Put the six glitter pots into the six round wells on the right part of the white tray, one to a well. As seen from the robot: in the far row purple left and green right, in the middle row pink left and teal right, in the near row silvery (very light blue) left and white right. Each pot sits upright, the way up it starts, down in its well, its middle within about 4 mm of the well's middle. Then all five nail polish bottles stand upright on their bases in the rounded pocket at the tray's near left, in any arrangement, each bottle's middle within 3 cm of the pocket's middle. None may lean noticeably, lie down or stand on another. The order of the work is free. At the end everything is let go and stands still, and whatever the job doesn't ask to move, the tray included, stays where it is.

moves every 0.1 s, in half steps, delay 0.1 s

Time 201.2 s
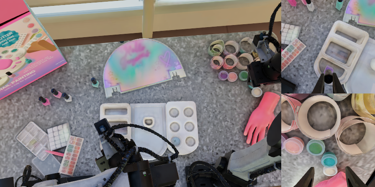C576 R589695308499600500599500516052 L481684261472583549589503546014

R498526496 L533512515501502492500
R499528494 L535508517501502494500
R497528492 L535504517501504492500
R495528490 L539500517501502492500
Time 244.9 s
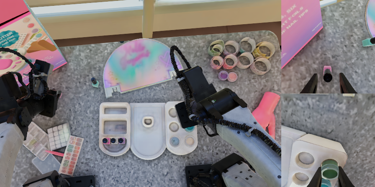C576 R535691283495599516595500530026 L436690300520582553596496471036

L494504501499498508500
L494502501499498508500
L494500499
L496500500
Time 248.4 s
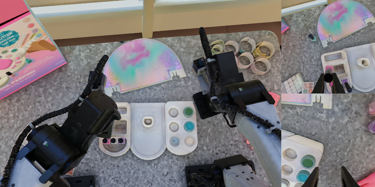C576 R545684289493598519593499536037 L475666281511585551598498482014

R521488536503480506500 L512476437508470503500
R513486533505482507500 L498476458508472503500
R515484535507478507507 L490480459508468505500
R518484542509476507507 L488486453507468507500
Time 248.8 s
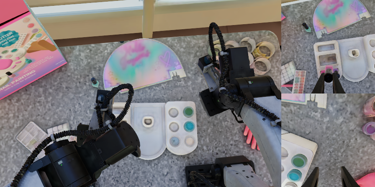C576 R549685291492598518591500540038 L480665271509585552599497487014

R522484546509478507500 L495486443509474507500
R527486553511476507506 L493490441510474505500
R531486559513472507506 L487496441512470505500
R523484554513476507500 L483494460512472505500
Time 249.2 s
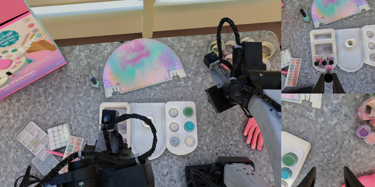C576 R555685294490598517589502546047 L484666259507586551600497492014

R527486559515472507505 L479512482512474505500
R533488561515470509505 L478528502514478503500
R544494568515470509500 L477542510514484505500
R544496570517470510500 L479556512513490507500
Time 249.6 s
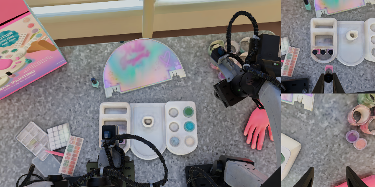C576 R561685299486598517585503552053 L484671253502586550600497500014

R542500570519468508500 L489546515514492503500
R540502566519470508500 L495536516514496501500
R529500557517474508500 L498520518514498501500
R524504550515476507500 L496514524514498503500
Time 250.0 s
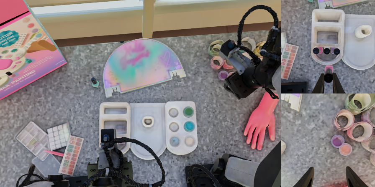C576 R568688305482597518580504560053 L483679252500586551600498503014

R520506546516478505500 L496510528514498503500
R518506542514480505500 L489508529513498507500
R515506537514484505500 L487506531511498509500
R511506537514486505500 L487502531511500509500
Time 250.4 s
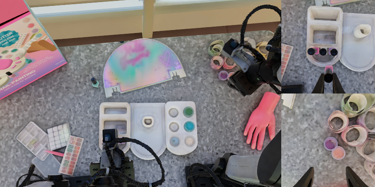C576 R571690308479596518575503566053 L484682253502586551600495503014

R509506535514488505500 L485502531511500511500
R507504531511490507500 L484500525511500511500
R506504527509492507500 L482500522511500511500
R506508525509492507500 L480500522511500511500
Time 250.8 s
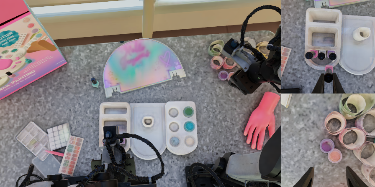C576 R572692310479596520573502569053 L485682255503586551600494504014

R506510525509490507500 L480500522511500511500
R504510522509492507500 L480498522511500511500
R502508520507492507500 L482496521511500511500
R501504516507494507500 L480496518511498511500
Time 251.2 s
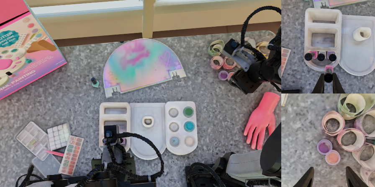C576 R573693311478595521572502570053 L485683255503586551600495503014

R499504514505494507500 L480496518511498511500
R499502512505496507500 L480496518511498511500
R499502512505496507500 L480496516509498511500
R499502512505496507500 L483498513507500511500
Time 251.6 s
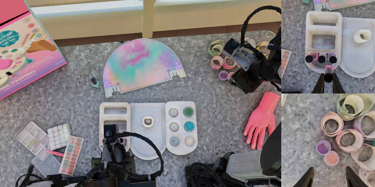C576 R573694312478595521571501570053 L485683256502585553600495503014

R499502510503496506500 L485498507505500508500
R499500508 L488500501501500506500
R499496508 L492500499
R501494508 L494500497
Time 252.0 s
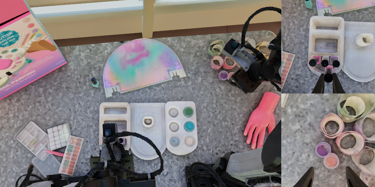C576 R573695312475594522570502571053 L483682258499583556600498503014

R503494508 L498500498
R504496504
hold
hold
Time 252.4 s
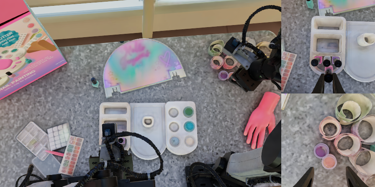C576 R573694313474594523570501572053 L482682258498583556600500503014

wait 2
R498506500 L502506504
R498512500 L501510510
R496520500 L503516510
R496524498 L511518507
R494528495 L522516502501504494500
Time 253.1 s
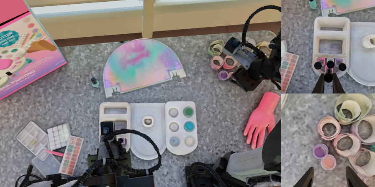C576 R574695314475594524570501572053 L481684259496583555600502505014

R493530489 L526516500501502494500
R491528485 L524510500501502492500
R491528483 L522508498501502492500
R491530483 L520504498501502490500
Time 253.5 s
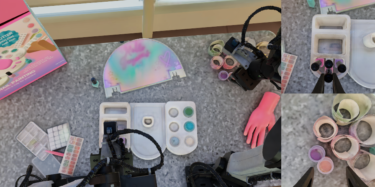C576 R574697315475594525570500572053 L482686259495583555600504504014

R489532483 L518508498501502490500
R490532481 L516510499501500490500
R491526483 L516510499501500492500
R491520483 L516506499501500492500
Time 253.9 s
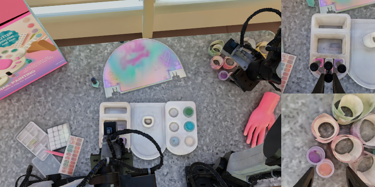C576 R574699315475594525570500572053 L482686259495583555600503504014

R491518483 L516504499501500492500
R490516481 L516502499501500492500
R490516481494500501500 L516502499501500492500
R488516479494500501500 L516502499501500492500
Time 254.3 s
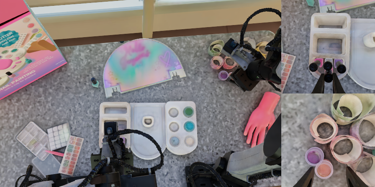C576 R574699315475594525570499572053 L482687259495583555600503504014

R491514483 L514502499501500492500
R495508490 L510502499501500494500
L506500499
L504500498
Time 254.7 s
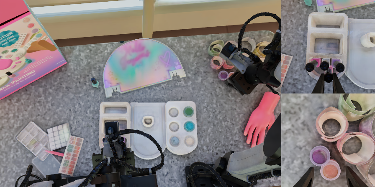C576 R573701313474594523570502572053 L483687259497583556600501504014

hold
hold
hold
R500498500500502498467 L500500498500500500514
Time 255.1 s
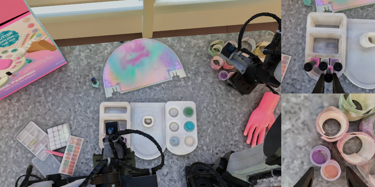C576 R573701313474594523570502572053 L484687259498583556600500504014

R500498500500502498467 L500500498500500500506
R502498500500502498483
R502498500500500498495
R504498500500500498495
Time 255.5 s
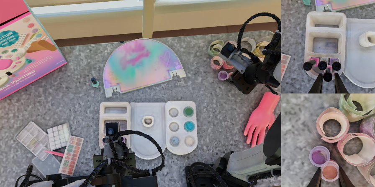C576 R573702313474594523570502571026 L484687259498583556600499504020

R504498500500500498495
R502498500500500498505
R504488500 L496496500500500500512
R504478502 L494492499500500500512
R502460502502504498500 L492486499500500500507
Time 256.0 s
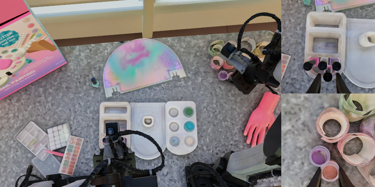C576 R573702313474594523570502571026 L484687259498583556600499504028

R498440500502506500500 L492478499
R480420494506512503500 L492468499
R465412487506516503500 L494462499
R444422475506522505500 L498450504
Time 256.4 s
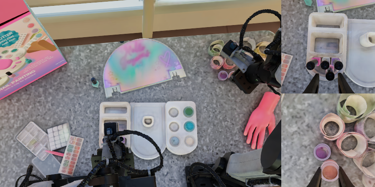C576 R572695313476594526572499569026 L483686259498583556600500504031

R431440460501524506500 L499442508498502500500
R436466452497524508500 L497446510
R438480446495528510500 L489460531496506502500
R438484448497532508500 L479474552492510505500
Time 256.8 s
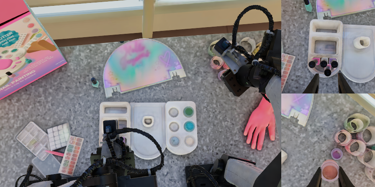C576 R561685309478592533577496563026 L484680260500583556600498504031

R440484451499530508500 L481480561490512503500
R440484453501532506500 L490486565486522501500
R446488451501534506500 L498492570484528499500
R448492451501534506500 L504492573484530495500
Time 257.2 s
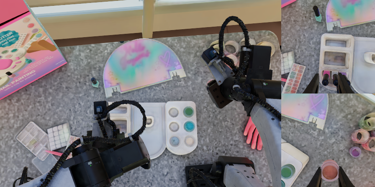C576 R549683300479591536583498555026 L476678270494585552600503507031

R450494451501538506500 L507490575485536493505
R452498450502540504500 L511488579485538491505
R456500452502540504500 L515486584487538489500
R460502452502542502500 L518482592491538487500
